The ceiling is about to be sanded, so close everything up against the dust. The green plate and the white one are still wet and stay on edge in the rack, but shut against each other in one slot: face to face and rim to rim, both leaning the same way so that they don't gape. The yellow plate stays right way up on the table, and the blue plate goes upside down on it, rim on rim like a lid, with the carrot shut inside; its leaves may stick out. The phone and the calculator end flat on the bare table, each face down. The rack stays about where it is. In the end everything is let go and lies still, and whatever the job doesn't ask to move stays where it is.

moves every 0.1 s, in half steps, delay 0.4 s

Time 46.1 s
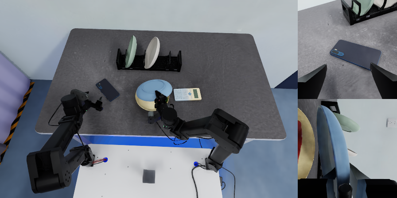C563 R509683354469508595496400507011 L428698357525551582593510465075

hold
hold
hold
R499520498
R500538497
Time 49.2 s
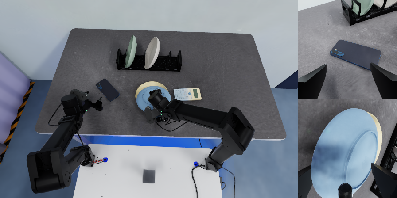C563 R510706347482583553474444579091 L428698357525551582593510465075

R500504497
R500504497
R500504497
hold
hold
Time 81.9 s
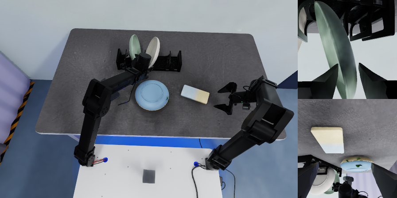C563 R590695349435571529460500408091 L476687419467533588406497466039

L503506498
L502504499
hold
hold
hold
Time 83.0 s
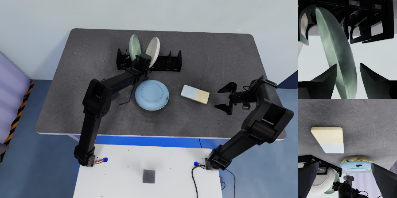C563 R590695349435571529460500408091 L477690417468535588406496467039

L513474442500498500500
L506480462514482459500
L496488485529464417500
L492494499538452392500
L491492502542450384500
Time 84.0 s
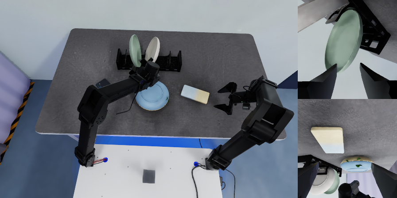C563 R590695349435571529460500408091 L484684401469537588444567452039

L495490504544450380500
L495490504544450380500
L495490504545450379500
L512488503521474410505
L528488506503500442505
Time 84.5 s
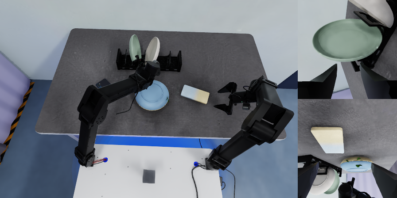C563 R590695349435571529460500408091 L483684401469538587535590474039

L539486505491520462506
L541486504488524469500
L541486504487526470505
L541486504487526470500
L541486504487524470500
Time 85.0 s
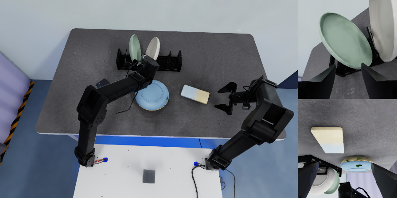C563 R590695349435571529460500408091 L488684401481545587583554490045

L541486504487524470500
L525488503492516481500
L522488503494514482500
L524486502494514482500
L526486505494516482500
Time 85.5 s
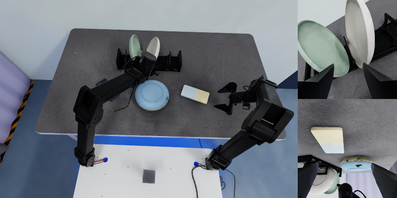C563 R590695349435571529460500408091 L497683402510556582589532467049

L514490505496510488500
L511492504495508491500
L512494503495508491500
L516492505496510488500
L516492505496510488500
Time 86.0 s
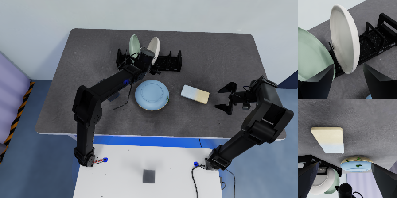C563 R590695349435571529460500408091 L502682402526559577587520456049

L516492505496510488500
L508492504498506491500
L502494503
L499494506
L499492506
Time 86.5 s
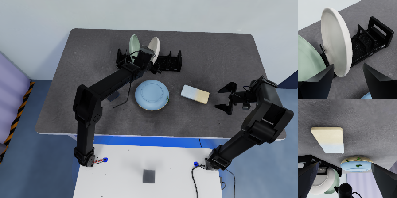C563 R590695349435571529460500408091 L506682402536560572585511448049

L498494504
L498494504
L498494504
L500494503
hold
hold
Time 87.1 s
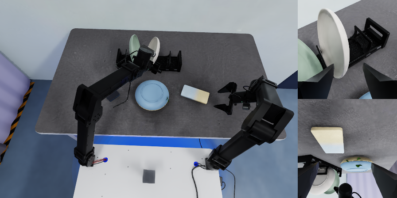C563 R590695349435571529460500408091 L507682402538560571584509447049

L509510518
L518522537
L522534544
L519536541
L511522524
L509520518
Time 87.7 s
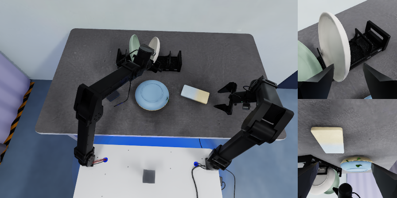C563 R590695349435571529460500408091 L508682406538558572585509448049

L510518520
L510522520
L507520515
L503512508500500503460
L501508502500500503460
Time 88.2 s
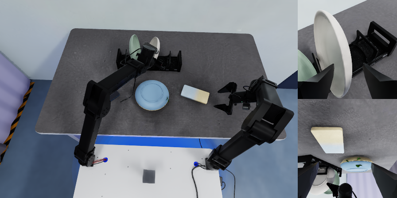C563 R590695349435571529460500408091 L512688413538558572585509448049

L500506500501500502465
L500506500501500502484
L500506500500500503493
L499504498500500503493
L499506498498500501493
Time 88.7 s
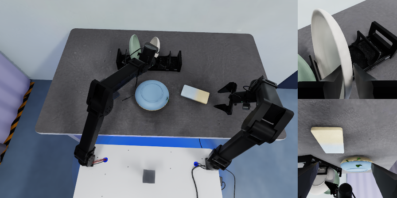C563 R590695349435571529460500408091 L513689415538558572585509448008

L494498499499500493493
L492490499499500486493
L487486500497500477493
L486480501496500472493
L493486501498500481493
L499492498498500491493
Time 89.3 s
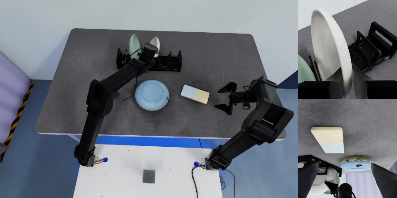C563 R590695349435571529460500408091 L512689414539557572585507448008

L503494498
L503494498
L503494498
L503496498
L503496498
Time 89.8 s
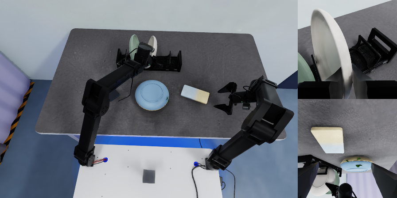C563 R590695349435571529460500408091 L510688415544553572586498449008

L503496498
L503496498
L503498498
hold
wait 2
L500490500499502493493
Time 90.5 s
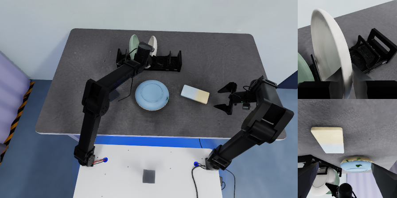C563 R590695349435571529460500408091 L510687415545554572586497449008

L499482498499500488493
L500466500500500487493
L499452506503496490493
L502436506504498492493
L502424506505498494493
L496412505503498490493
L491406505501496489493
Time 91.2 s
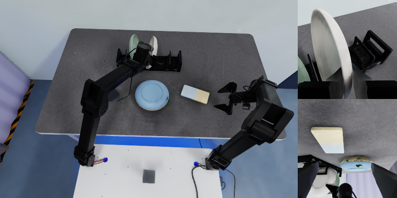C563 R590695349435571529460500408091 L511684414549553569585490448008

L462414509496496485493
L434426516489494483493
L429460520486494488493
L441486515489494493493
L465502507492498496493
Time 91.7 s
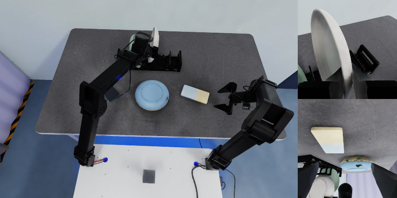C563 R590695349435571529460500408091 L511666413554549568583482447008

L474500505495500496493
L473494508498498497493
L475492510
L477490510500498497493
L479490509
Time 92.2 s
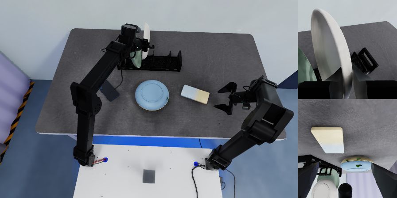C563 R590695349435571529460500408091 L499662416557552564582470452008

L477492510499496498493
L482492509
L486492508
L491496507
L493494508
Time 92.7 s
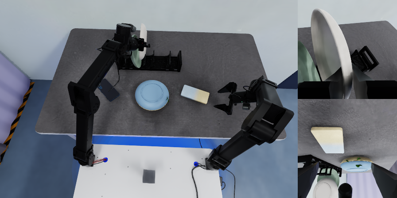C563 R590695349435571529460500408091 L495662416557553562582467453008

L493494508
L493494508
L493494508
L493494508
L495494506
L496496505
L498496504
L498498501
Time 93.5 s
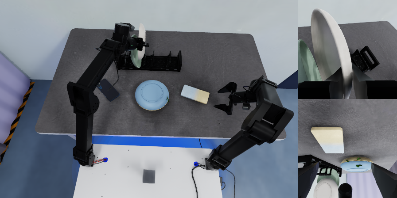C563 R590695349435571529460500408091 L494662417557553563582466454008

hold
hold
hold
hold
L500520503496500501493
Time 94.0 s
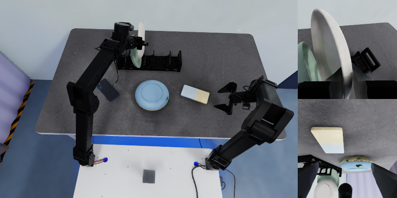C563 R590695349435571529460500408091 L494661417557552564582467454008

L499538506493500501493
L499554506491500502493
L501562504491500502493
L504554505491500502493
L506540505493500501493
L505532504
L504526502
L504526502497500500493
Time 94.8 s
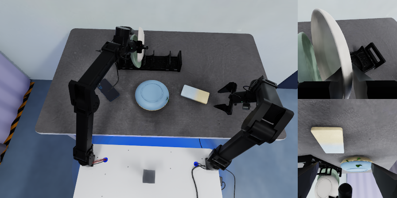C563 R590695349435571529460500408091 L493671418555556561583466456008

L504526502
L504524502496500501493
L506520501
L504516499
L504512499
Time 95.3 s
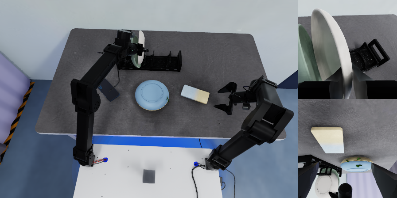C563 R590695349435571529460500408091 L493676419555557561583466456008

L506510498496500501514
L508508497
L509508495497500500512
L509514493
L505514494
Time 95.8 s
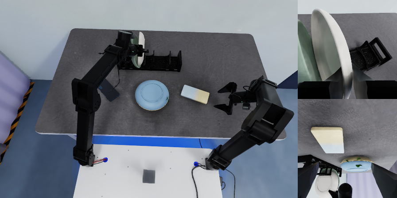C563 R590695349435571529460500408091 L493677419555558560584466457010

L504512495
L504512495
L502510496
L502510496
L502510496
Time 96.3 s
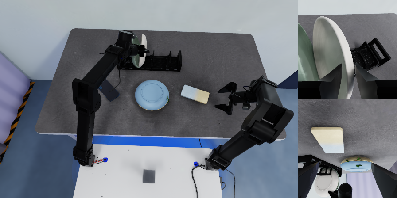C563 R590695349435571529460500408091 L495677419555558560583466456022

L502510496
L500508497
L500506500
L500504500
hold
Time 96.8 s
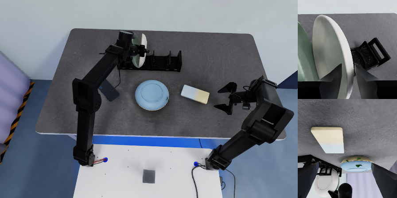C563 R590695349435571529460500408091 L495677418555558560583466457022

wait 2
L486486485
L471472469
L462458461
L461448462503500500500
L468472459508494504521
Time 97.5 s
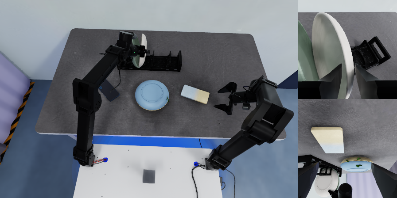C563 R590695349435571529460500408091 L495679417555560559584465457022

L474494457512488506521
L482508463520478510540
L488510469526470510530
L492500483522478506517
L492498493522478506524
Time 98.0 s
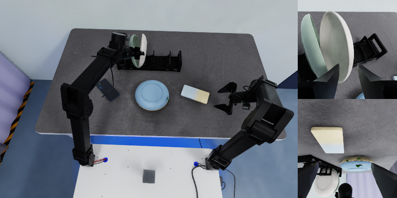C563 R590695349435571529460500408091 L486674407550560563586468461041

L488502494526474508522
L494502492521480507512
L497500500519480505500
L493498508521478504500
L498502507519478505500
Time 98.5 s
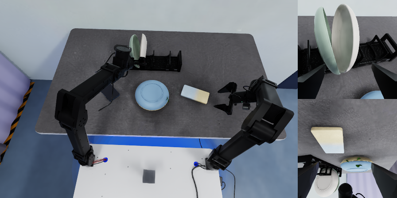C563 R590695349435571529460500408091 L484679401532552579595481474090

L499506506516480505500
L498506507516480505500
L498506507516482505500
L498506507515482506500
L496502505511488504500
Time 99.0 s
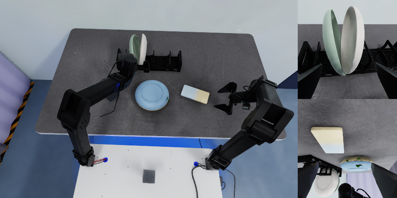C563 R590695349435571529460500408091 L485681402517543589598490486092

L497498502507494502500
L496494501
L497496500
hold
hold
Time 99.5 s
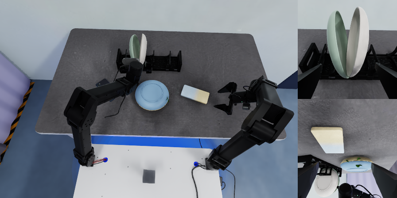C563 R590695349435571529460500408091 L485683403506535593600494496092

hold
hold
hold
L501504524
L502510549
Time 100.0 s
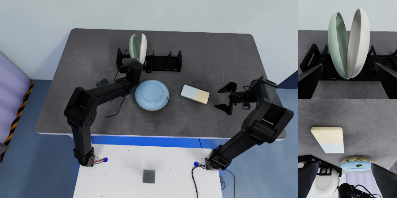C563 R590695349435571529460500408091 L484683403506535594600494496092

L499512541
L500514536
L505512539
L503514536
L501516527
L504512525
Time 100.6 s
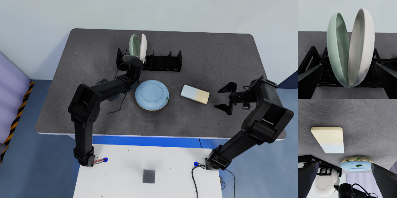C563 R590695349435571529460500408091 L484684410505534594600494497092

L503512523
L500514520
L499514518
L500514510
L501512504497502502495
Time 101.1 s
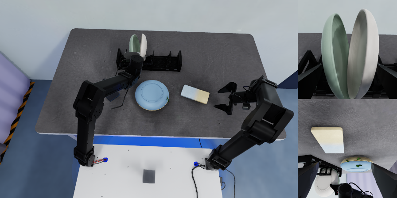C563 R590695349435571529460500408091 L485686417505533594600494496092

L501508502498502504495
L501508502498502504495
L501508502498502504495
L501508502498500504495
L501510502498500504495
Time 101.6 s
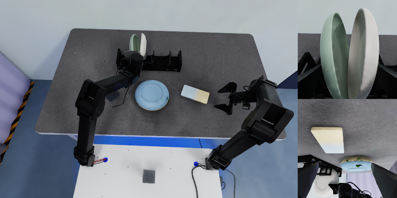C563 R590695349435571529460500408091 L485687419505534594600495497088

L502508499498500504495
L502504499498500504495
L504502499501500507495
L509504498500500510495
L512506499501502512495
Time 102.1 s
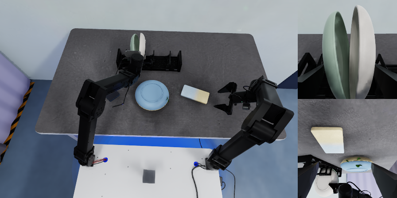C563 R590695349435571529460500408091 L485688419504534594600497497080

L514508499499502511495
L512508499499502508495
L510508497498504504495
L508510497498504501495
L508510497497504500495
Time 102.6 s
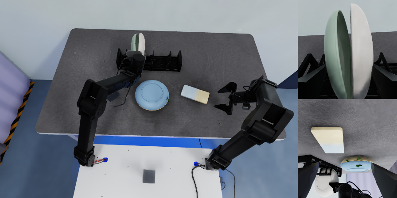C563 R590695349435571529460500408091 L485687419501533594600504498073

L508510497497504500495
L508512497497504500495
L508510497497504500495
L508510497497504500509
L508510497
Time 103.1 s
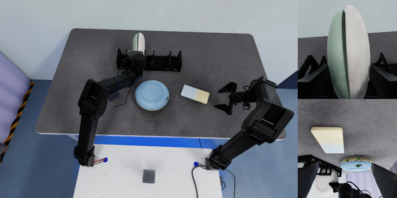C563 R590695349435571529460500408091 L486687419500533594600505498067

L506510498
L510508497497504510490
L513506497496504518490
L515506496497502525490
L515508496498502527490
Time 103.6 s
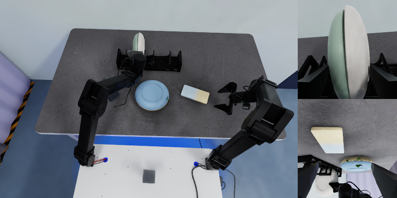C563 R590695349435571529460500408091 L486687419500533595600505498067

L514508495499500528490
L512508496500500530490
L512510496499500531490
L510510497499498531490
L506512498498498524490
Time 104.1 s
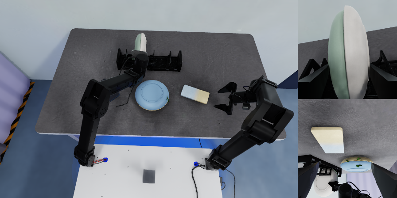C563 R590695349435571529460500408091 L488687419496532595598520497066

L502510499499498516490
L499508498498498507527
L498508497499498506527
L494500499500498503519
L486476505507492499500
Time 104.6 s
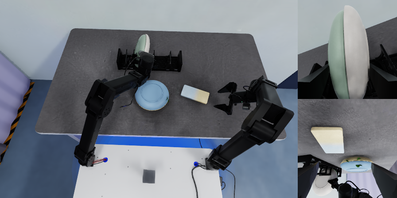C563 R590695349435571529460500408091 L491688419491531595593537497066

L486470508509492498500
L486472508509492498500
L488478507507494499500
L490484503504494499500
L494490502
